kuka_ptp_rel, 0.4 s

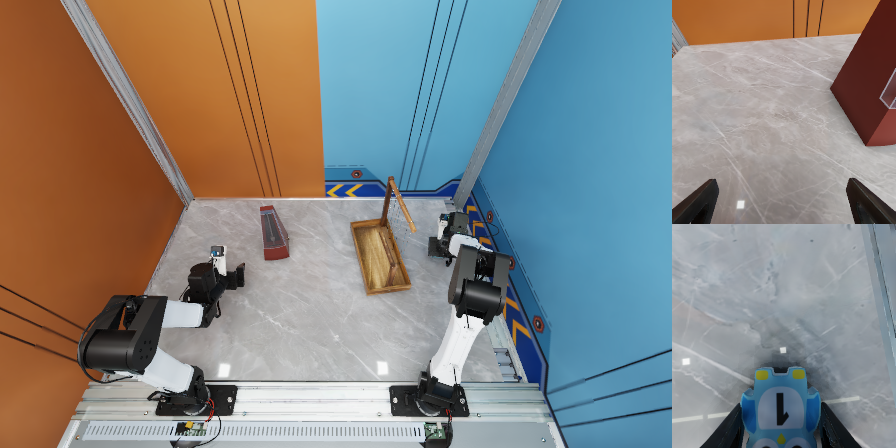R joints -17 118 77 -17 -4 -10, 477 -435 21, 52 -8 -85, -11 -99 2, 53. L joints -2 90 21 43 -1 3, 382 300 61, 90 0 -44, -2 -100 -6, 93. Camera -125 -70 881, 64 1 -77, 0 -100 -1

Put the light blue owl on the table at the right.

R: PTP_REL {A1 -0.33, A2 1.29, A3 -0.17, A4 1.51, A5 -0.26, A6 -0.39}
R: GRIP(11.7)
L: GRIP(93.4)
